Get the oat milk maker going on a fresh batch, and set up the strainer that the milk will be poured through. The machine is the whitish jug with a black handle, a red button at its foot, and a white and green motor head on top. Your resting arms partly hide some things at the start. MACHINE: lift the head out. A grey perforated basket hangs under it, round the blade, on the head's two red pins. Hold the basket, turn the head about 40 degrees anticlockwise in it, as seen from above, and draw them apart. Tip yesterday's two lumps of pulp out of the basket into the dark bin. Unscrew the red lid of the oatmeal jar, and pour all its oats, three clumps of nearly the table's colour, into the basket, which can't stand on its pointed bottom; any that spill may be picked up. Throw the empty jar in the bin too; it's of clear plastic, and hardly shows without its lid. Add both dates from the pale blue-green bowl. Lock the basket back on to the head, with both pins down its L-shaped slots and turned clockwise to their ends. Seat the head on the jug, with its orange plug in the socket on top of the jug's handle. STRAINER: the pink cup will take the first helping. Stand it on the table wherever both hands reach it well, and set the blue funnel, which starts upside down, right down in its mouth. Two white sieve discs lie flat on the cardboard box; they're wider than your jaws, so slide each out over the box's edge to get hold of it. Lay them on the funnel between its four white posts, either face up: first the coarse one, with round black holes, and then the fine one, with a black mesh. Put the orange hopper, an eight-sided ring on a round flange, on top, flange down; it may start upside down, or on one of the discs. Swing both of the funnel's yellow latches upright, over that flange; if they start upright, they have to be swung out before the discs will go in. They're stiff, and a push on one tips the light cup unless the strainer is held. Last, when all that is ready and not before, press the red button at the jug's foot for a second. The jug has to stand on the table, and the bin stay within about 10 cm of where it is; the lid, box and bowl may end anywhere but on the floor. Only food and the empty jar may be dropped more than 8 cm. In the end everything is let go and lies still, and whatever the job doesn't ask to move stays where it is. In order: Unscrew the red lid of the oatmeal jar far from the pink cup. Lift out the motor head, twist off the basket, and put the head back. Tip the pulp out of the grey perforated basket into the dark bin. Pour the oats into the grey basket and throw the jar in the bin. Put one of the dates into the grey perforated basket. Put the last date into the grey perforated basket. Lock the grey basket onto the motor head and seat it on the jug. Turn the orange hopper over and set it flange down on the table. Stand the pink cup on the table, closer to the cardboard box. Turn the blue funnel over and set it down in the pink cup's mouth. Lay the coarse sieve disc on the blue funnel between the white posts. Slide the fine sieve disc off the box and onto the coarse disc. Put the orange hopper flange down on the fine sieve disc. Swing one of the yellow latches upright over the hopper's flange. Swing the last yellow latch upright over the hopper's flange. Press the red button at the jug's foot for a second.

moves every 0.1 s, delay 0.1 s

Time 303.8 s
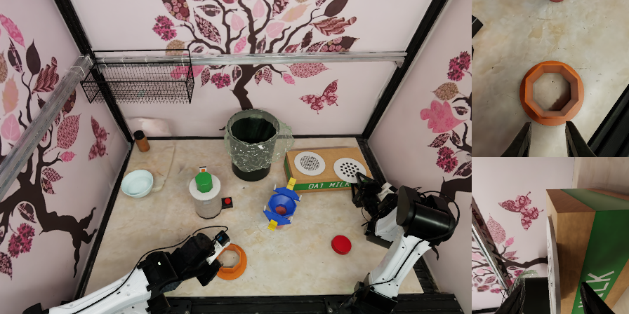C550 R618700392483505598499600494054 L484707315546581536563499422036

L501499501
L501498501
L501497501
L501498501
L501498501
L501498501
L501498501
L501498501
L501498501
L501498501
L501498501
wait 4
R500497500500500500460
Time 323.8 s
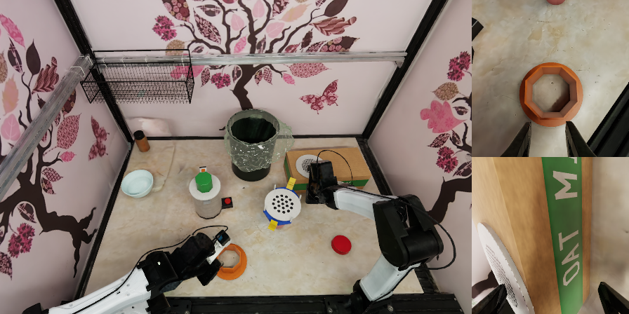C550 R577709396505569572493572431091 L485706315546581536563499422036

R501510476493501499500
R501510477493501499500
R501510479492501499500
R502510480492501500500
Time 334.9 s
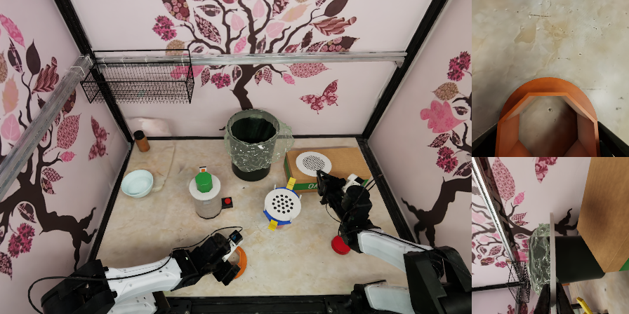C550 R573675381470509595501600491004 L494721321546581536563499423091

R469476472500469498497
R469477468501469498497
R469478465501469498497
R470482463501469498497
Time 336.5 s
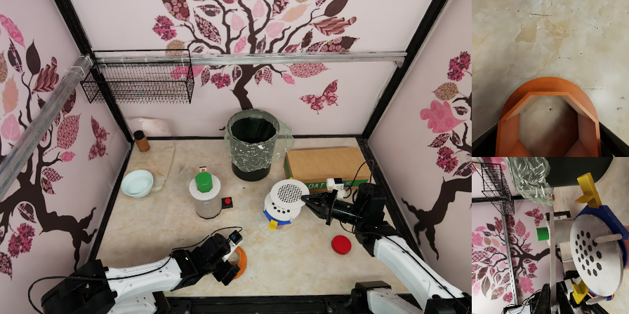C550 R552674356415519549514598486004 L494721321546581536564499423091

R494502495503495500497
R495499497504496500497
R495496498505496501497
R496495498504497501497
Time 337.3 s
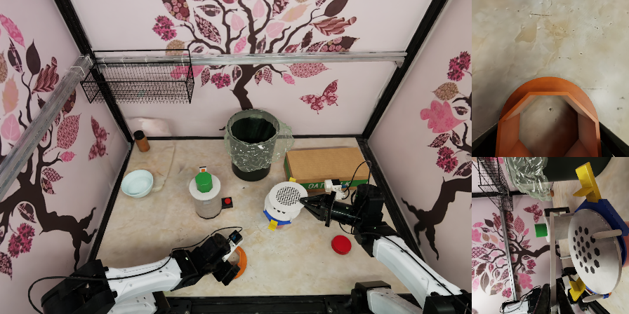C550 R551675355413519546515598487004 L494721321546581536564499423091

R499498500
R500498500
hold
hold
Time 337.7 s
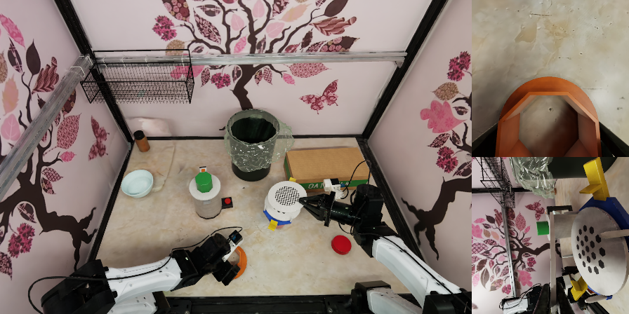C550 R550674355412517545514598490004 L494721321546581536564499423091

hold
R501503501 L500500500500500500460
R500505501 L500499500500500500460
R500510501 L500500500500500500460
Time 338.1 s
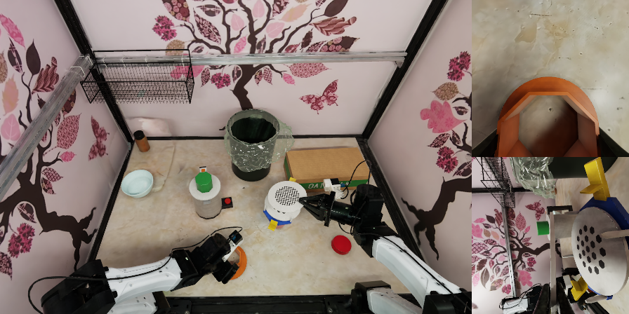C550 R550674355412517545514599490004 L494721321546581536564499423079

R499515501 L500500500500500500460
R499515501 L500493500500501500460
R498513502500500501497 L501486501
R497509503 L503472501500503500490
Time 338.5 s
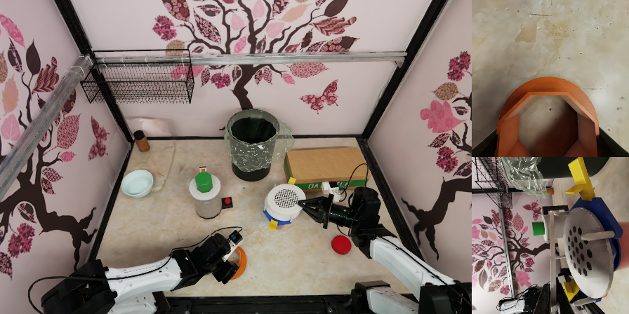C550 R550679355412518545514598489004 L494721321545581536564499423079

R496508504 L506458503500505499490
R497504503 L508460505501504498490
R497504503 L507459504501506499490
R498505503 L504462501499508501490
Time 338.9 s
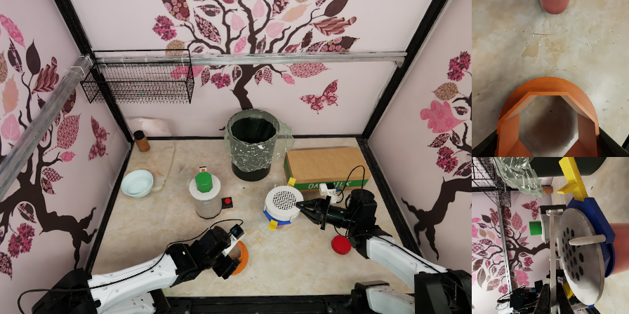C550 R549682355412517544514599490004 L495712322547581536562499422079

R498507503 L504462501499509501490
R499508503500502501497 L507454503500511499490
R499507504 L508452501500513499490
R499507503500502502497 L508452501500513499490
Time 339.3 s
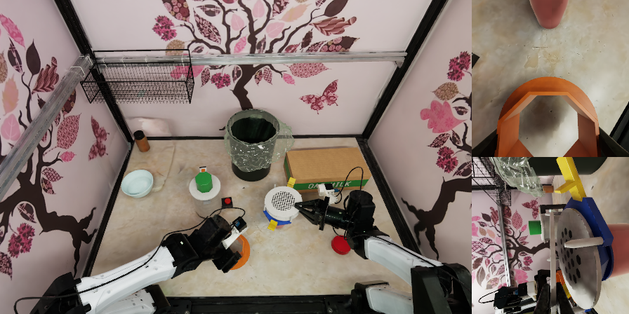C550 R548683355411516543513599491004 L496701324548582533557500418080

R500505503501502503497 L508453500499514499490
R500504503501502503497 L506460498498513500490
R501503503501502503497 L504467497498512501490
R500501503501502503497 L504471496498511500490
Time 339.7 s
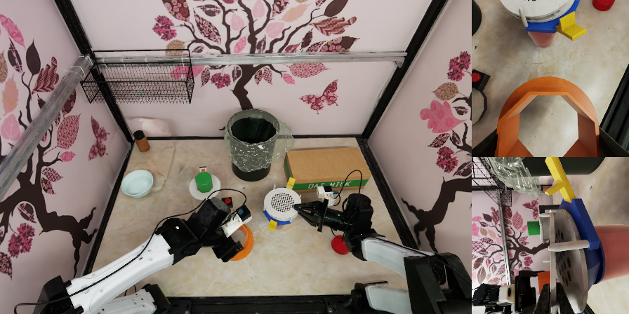C550 R548686355411514544511599492004 L498688326551581529549500413080

R501501502501502503497 L504475496499510500490
L503482497499507499490
R501500502 L503483497499506498490
R500500502 L503483498500505498490
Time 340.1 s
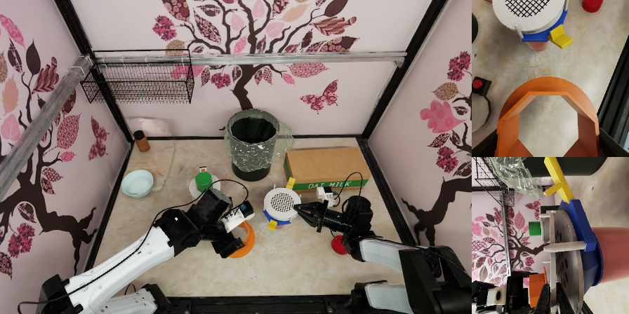C550 R548686355411511544509599493004 L499683326552582524543499410080

R500501502 L504480500500505497490
R501502501 L505478500501505497490
R501503501499501501497 L505479500500505497490
R501503501 L505480500500505497490
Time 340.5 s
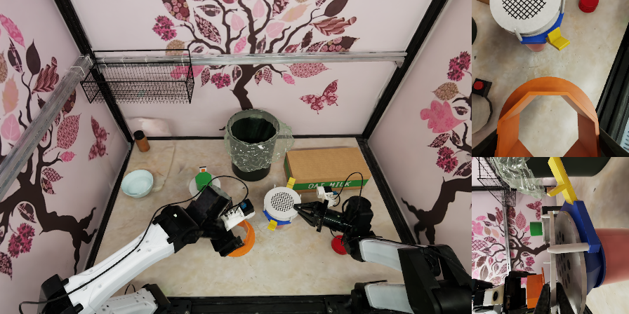C550 R548686356411510545509599495004 L499680326552582522541499409080

R501504501 L504482500500505497490
L503485499500504497490
L503487499501503497490
L503488499501503497490
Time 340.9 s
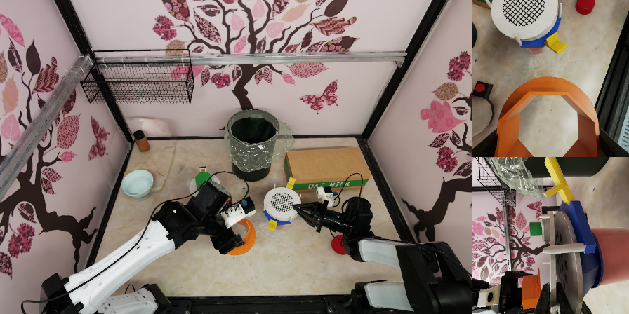C550 R548687356411510545508599494004 L499678326552583521539499408080

L504488500501503497490
L504488500501502497490
L504488500501502497490
L504489500501502497490
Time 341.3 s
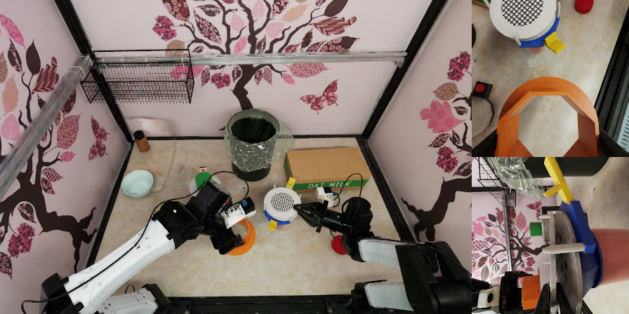C550 R548687356411510545508599494004 L499677326553582520538499407080

L502493500
L500497499
hold
hold
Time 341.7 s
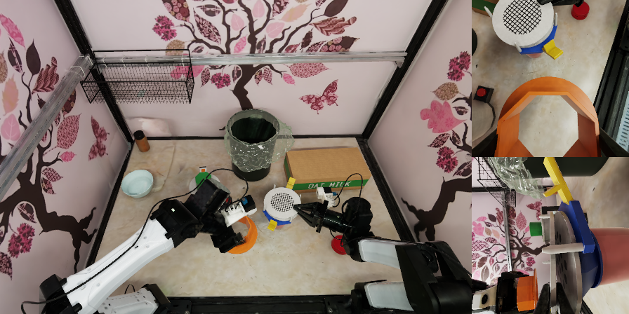C550 R548687356411510545508599494004 L500675326555581520536499407080

hold
hold
R500500500500501501514
R500500500500500501507
R500500501500501500505
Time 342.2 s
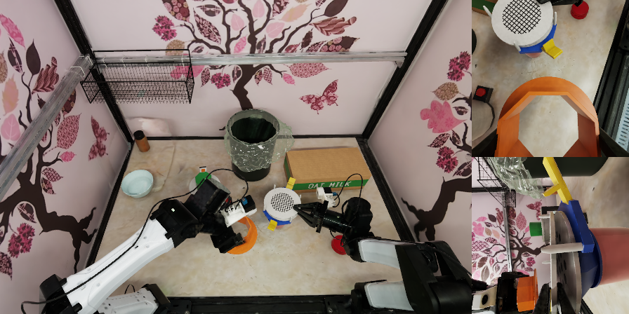C550 R548687355411510545508599493009 L500675326555581520536498407080

R500498502
R500498501
R500498501
R500498501
R500498501
hold
